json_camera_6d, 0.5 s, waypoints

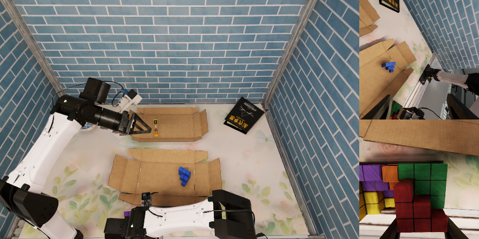R -108 391 752, -1 43 90, 99 -9 6, 53. L -118 36 691, 86 32 40, 45 -11 -88, 73. Camera 895, 0 -64 -77
{"right": {"position": [-0.108, 0.391, 0.752], "rotation": [-0.101, -0.898, 0.429, 0.995, -0.085, 0.056], "gripper": 0.053}, "left": {"position": [-0.118, 0.036, 0.691], "rotation": [0.237, -0.943, 0.234, 0.455, -0.105, -0.884], "gripper": 0.073}}

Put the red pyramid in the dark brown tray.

{"right": {"position": [-0.109, 0.402, 0.767], "rotation": [-0.102, -0.897, 0.430, 0.995, -0.090, 0.049], "gripper": 0.047}, "left": {"position": [-0.118, 0.036, 0.691], "rotation": [0.237, -0.943, 0.234, 0.455, -0.105, -0.884], "gripper": 0.074}}
